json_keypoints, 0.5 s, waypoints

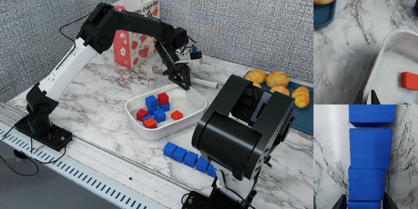R 131 -294 24, -1 20 -98, 100 0 -1, 44. L 401 -21 64, -26 -74 -63, -96 11 26, 12. Camera -366 -326 658, 67 38 -64, 49 -87 0
{"right": {"points": [131.4, -318.5, 141.7, 98.8, -294.1, 24.5, 162.3, -294.2, 24.0]}, "left": {"points": [431.5, 67.0, 139.2, 385.7, -19.6, 68.2, 415.9, -23.0, 59.8]}}

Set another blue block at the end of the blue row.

{"right": {"points": [153.7, -261.0, 211.4, 126.2, -237.0, 92.7, 189.5, -243.2, 93.8]}, "left": {"points": [431.2, 67.5, 139.2, 390.7, -20.1, 67.0, 411.9, -22.4, 61.3]}}
